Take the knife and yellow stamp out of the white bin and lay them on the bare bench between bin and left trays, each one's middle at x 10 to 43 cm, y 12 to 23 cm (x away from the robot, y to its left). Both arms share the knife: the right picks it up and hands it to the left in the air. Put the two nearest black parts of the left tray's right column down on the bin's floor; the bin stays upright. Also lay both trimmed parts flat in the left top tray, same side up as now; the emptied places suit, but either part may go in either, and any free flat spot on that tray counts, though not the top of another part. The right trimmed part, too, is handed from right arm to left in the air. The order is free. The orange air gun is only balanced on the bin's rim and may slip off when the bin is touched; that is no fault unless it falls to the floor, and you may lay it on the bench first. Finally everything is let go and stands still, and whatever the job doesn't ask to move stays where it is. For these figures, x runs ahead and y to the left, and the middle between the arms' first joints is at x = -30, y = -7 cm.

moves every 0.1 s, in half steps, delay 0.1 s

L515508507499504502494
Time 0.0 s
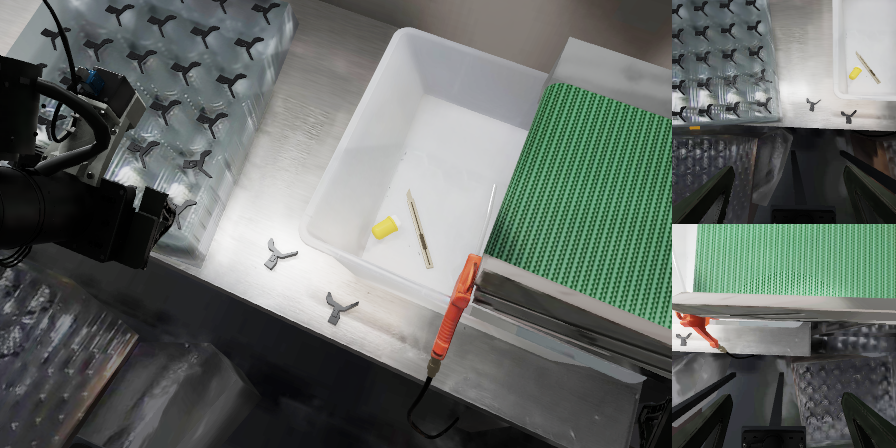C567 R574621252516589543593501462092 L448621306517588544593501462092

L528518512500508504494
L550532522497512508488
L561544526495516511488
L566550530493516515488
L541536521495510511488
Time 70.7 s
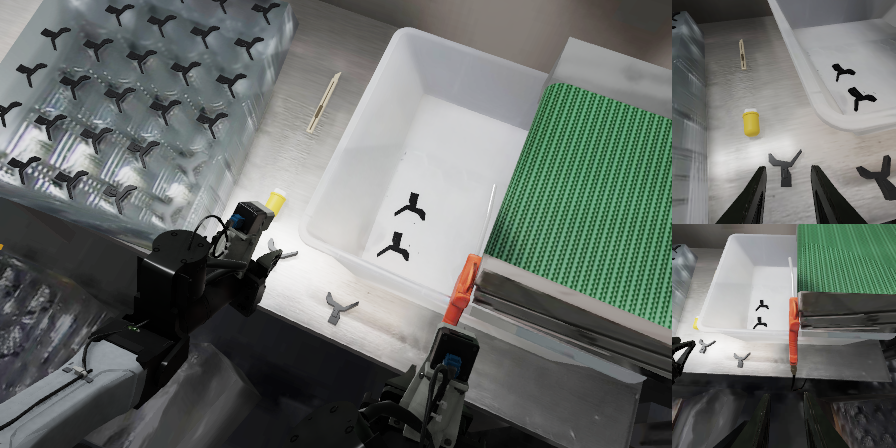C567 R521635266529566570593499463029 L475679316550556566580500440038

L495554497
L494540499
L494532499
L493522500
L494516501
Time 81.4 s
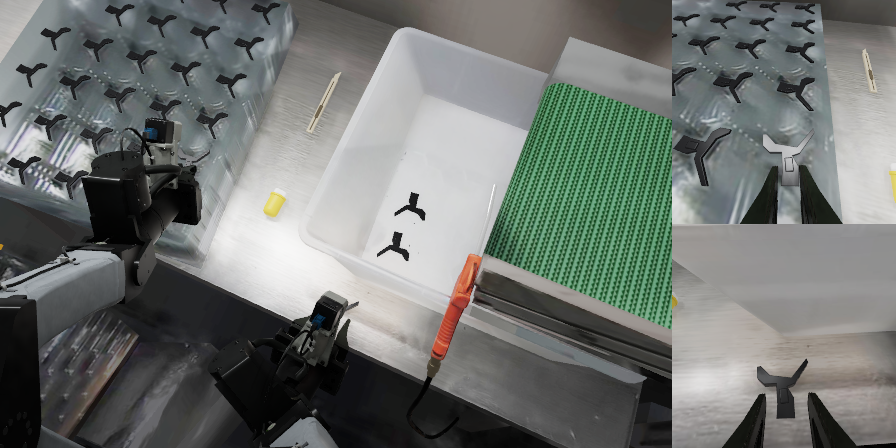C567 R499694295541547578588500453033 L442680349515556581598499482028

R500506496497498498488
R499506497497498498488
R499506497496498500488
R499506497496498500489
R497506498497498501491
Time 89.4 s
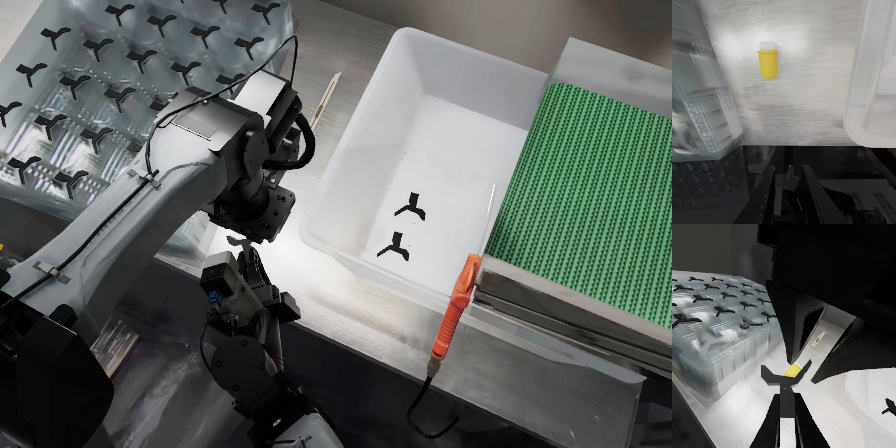C567 R470668311485514598595474519013 L472667318499600504590503457024

R500496500 L501498503
L501498503
hold
hold
hold
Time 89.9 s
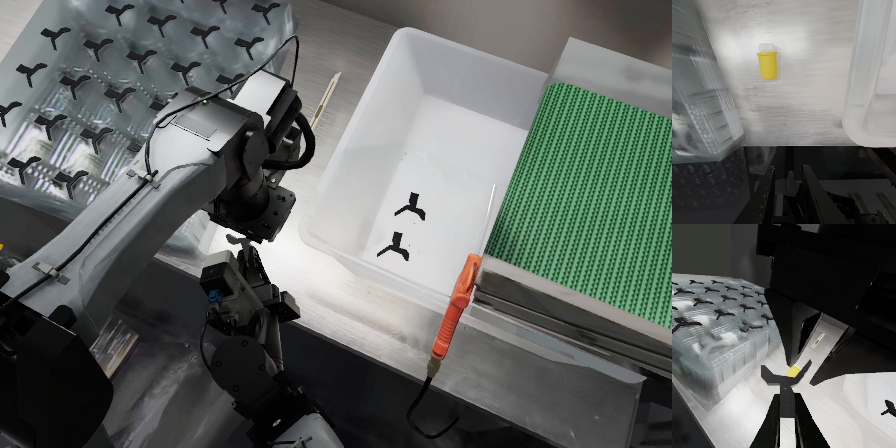C567 R470667311485513598595475518013 L472667318499600505590503456024

hold
L500500500500500500494
L500500500500500500494
L500500500500500500488
L500498500500500500489
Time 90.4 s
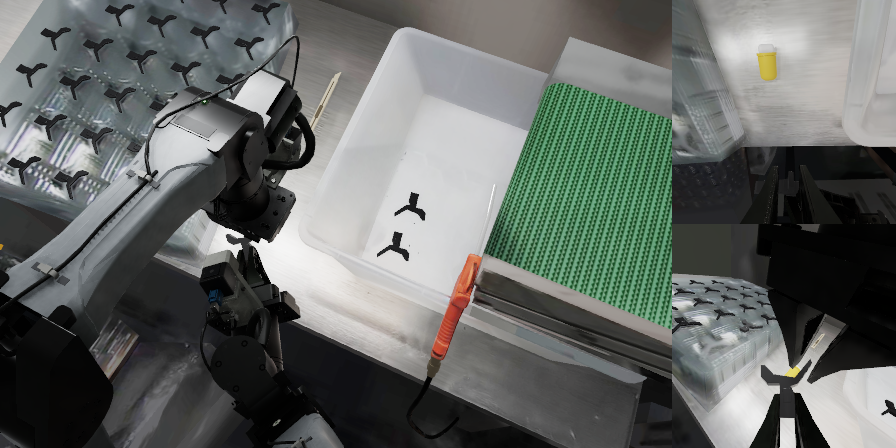C567 R470667311484513598595475518013 L472667318499600505589503455013

L500500500500500500492
L500500500500500500495
hold
hold
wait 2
R500500500500502500519 L500500500500500500504
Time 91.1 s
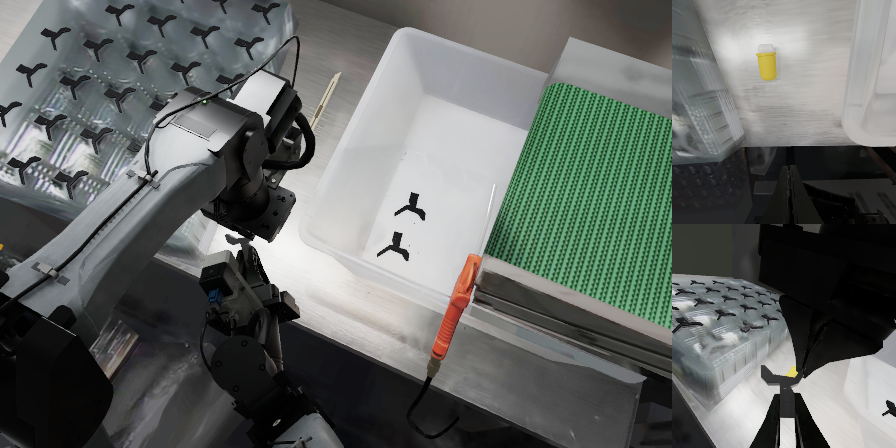C567 R469667311484513598595475519013 L472667318499600505589503455003

R500500500500500500519
R500500500500500500511
hold
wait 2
R502498482
R505496465
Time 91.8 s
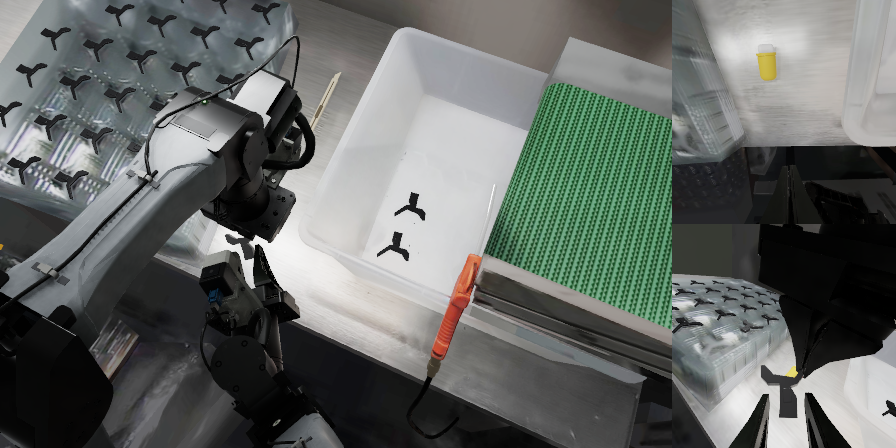C567 R469667311484513598595475519031 L472667318499600505589503455003

R523498441
R538508424
R538516420494502494500
R548520426494502494500 L497500505499502502500
R559520431496502495500 L495500508496506502500
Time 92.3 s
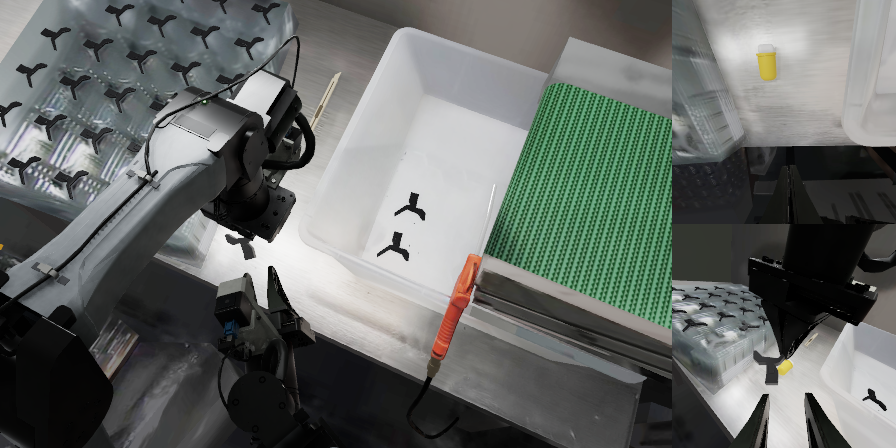C567 R476663300484510598595476518031 L472667318499600505589503455003

R566522435494500494500 L492500514495508504500
R559524447494500494500 L480500528493520507500
R551522456494500494500 L471504543488530511500
R531524472494500494500 L454516547485540517500
R518526483493498493500 L446524544483546520500
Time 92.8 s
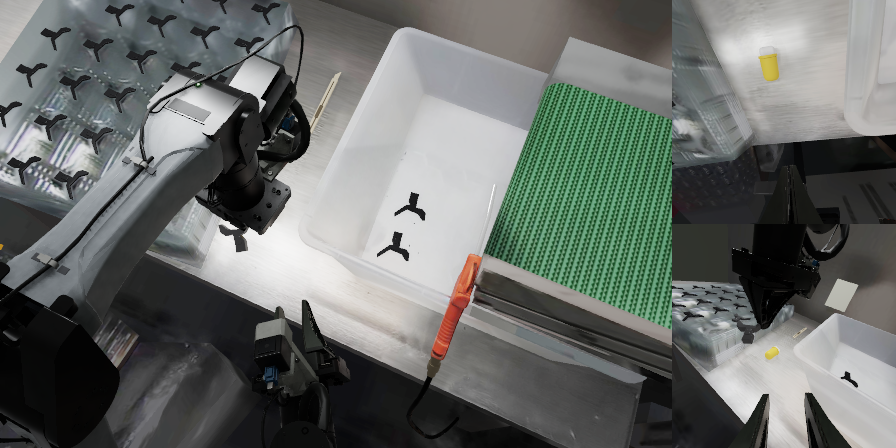C567 R486662290485510598596477517031 L469665322497600501582503443003

R509524489494498494500 L437522536485552521500
R509524489494498494500 L435522537486554522500
R507526488494498494500 L429522534485554524500
R507526488494498494500 L427524535485554524500
R509526489493500493500 L425528533482554524500
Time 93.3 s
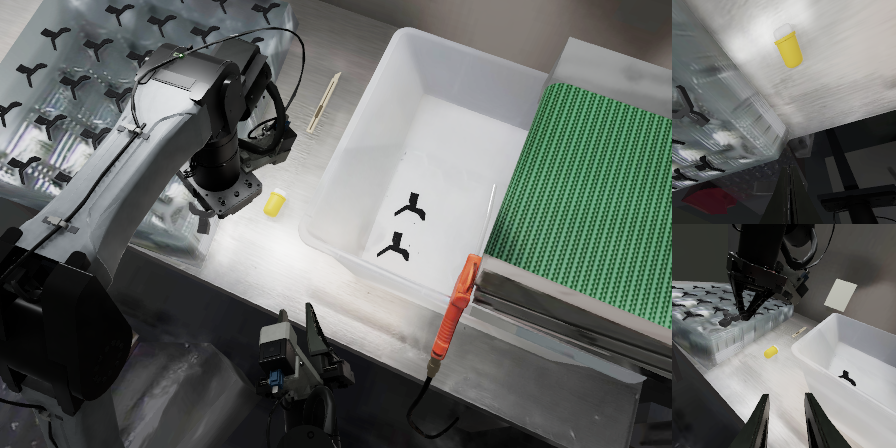C567 R486662290485509598596477517031 L457667327484599496560506421003

R509526489493500493500 L426530532482552524500
R509526489493500493500 L439542530483542520500
R509528489493500493500 L453548527483530516500
R509528489493500493500 L463552522484520511500
R509530489493500493500 L470550521488514509500
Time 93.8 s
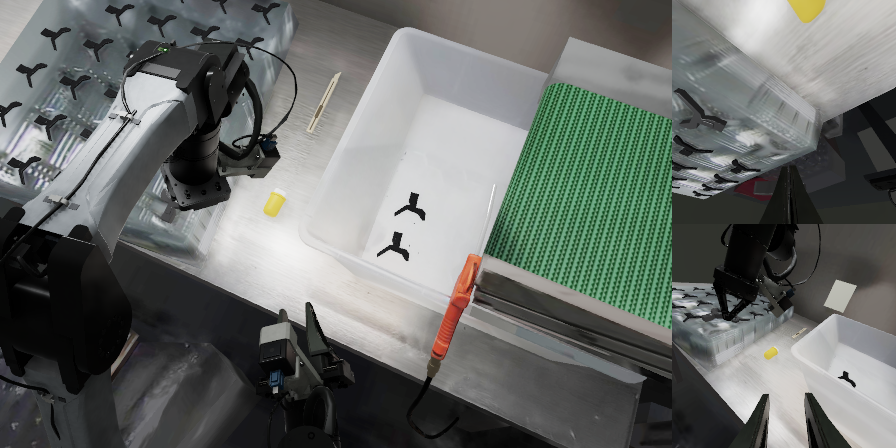C567 R486662290485509598596477517031 L447672330474596493539504408003

R509530489493500493500 L475544517489508507500
R509530489493500493500 L480540513489506507500
R509530489493500493500 L483540513490502505500
R509530489493500493500 L484540514492500505500
R505524492494500494500 L484538514492500505500
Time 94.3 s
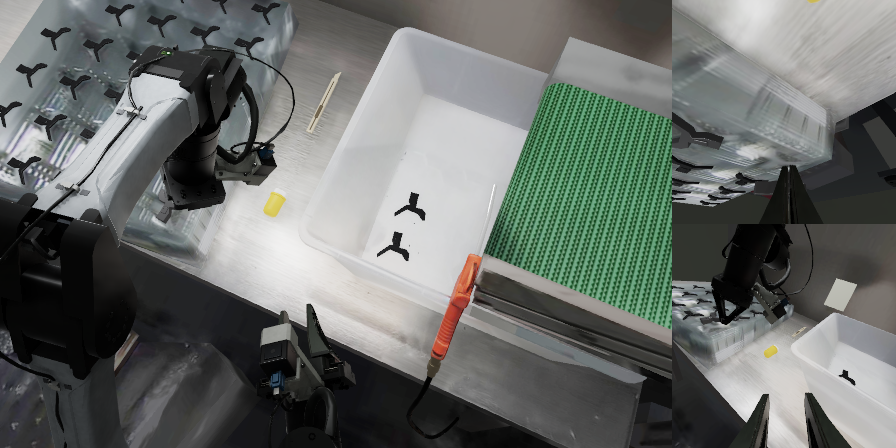C567 R487663290485510598596477517031 L445676331472595490535501406003

R503518495496500495500 L485538512492500505500
R501512498 L486538510491500504500
R501512498 L486532510492498505500
R501512498 L488528509493498503500
R501512498 L489522510
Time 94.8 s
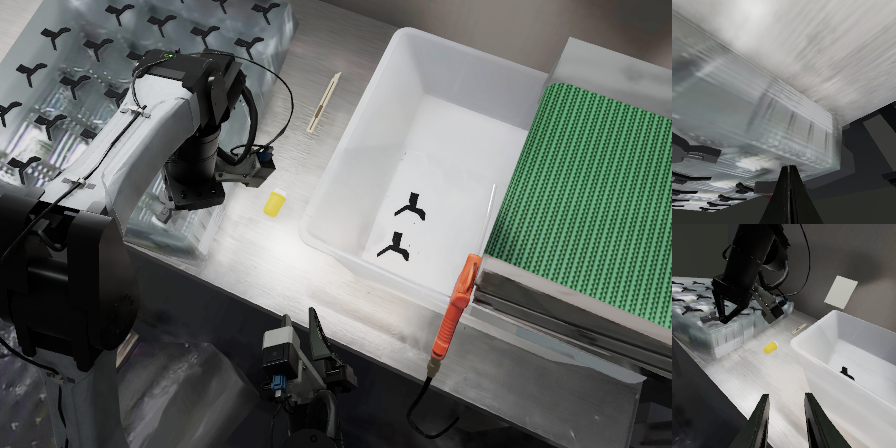C567 R487664289485511598596476517031 L444679332471595489535499406003

R501512498 L489520510
R501512498 L491520511
R501512498 L491520511
R501512498 L491520511
R501510498 L491520511
R500510500 L491520511
R498508499 L491518506
R498508499 L495510504
R500508500
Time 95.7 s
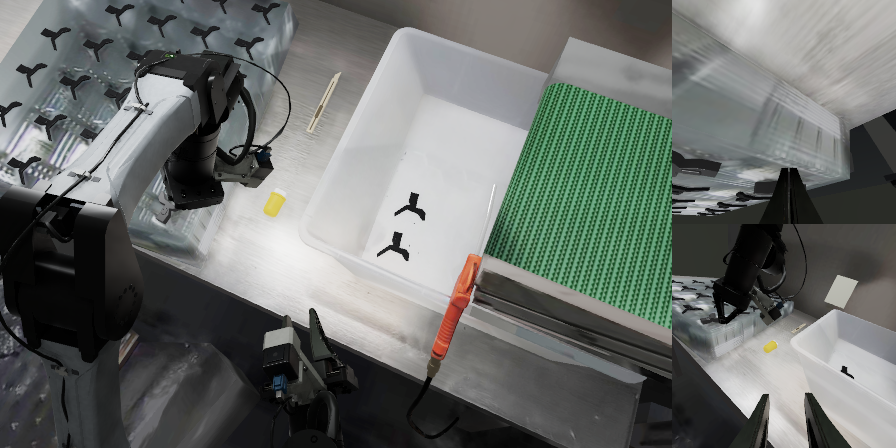C567 R487664289485511598595476518031 L443681333471595487536498407003

R498508499
R498508499
R498508499
R498508499
R498508499
R498508499
R498508499
R498508499
R498508499
R498508499
R498508499
R498508499
R498506499
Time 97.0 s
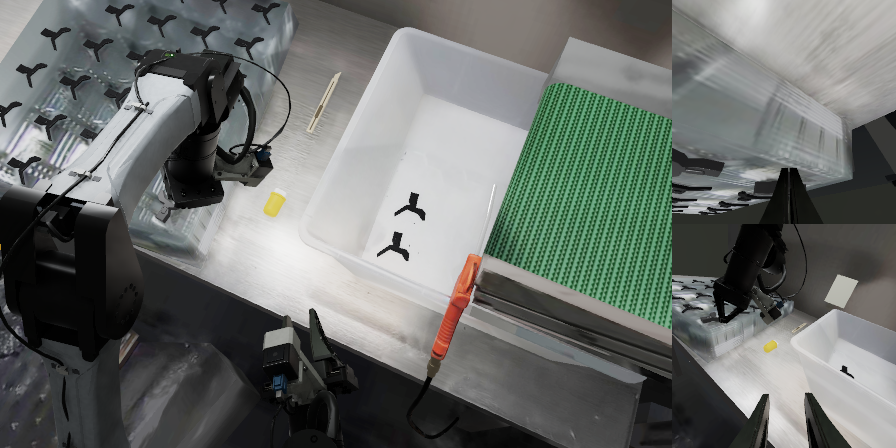C567 R487664289485512598595476518031 L443681333470595487535499407003

hold
hold
L501502498500500500517
L501502498500500500517
L501502498500500500510
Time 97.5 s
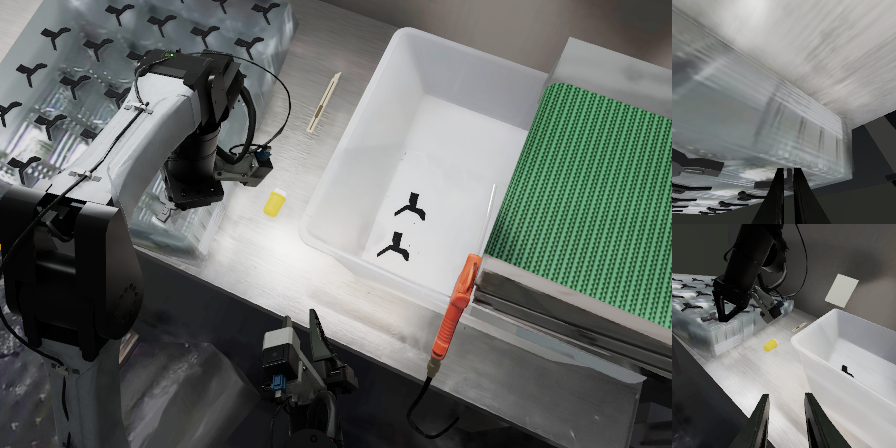C567 R487665289485512598595475518031 L443681333470595487535498407019

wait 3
L501486498503500499500
L503470499506500499500
L507440497511500493500
L508408495517500484500
L509384489520500468500
L509366482524500454500
L511380483522500453500
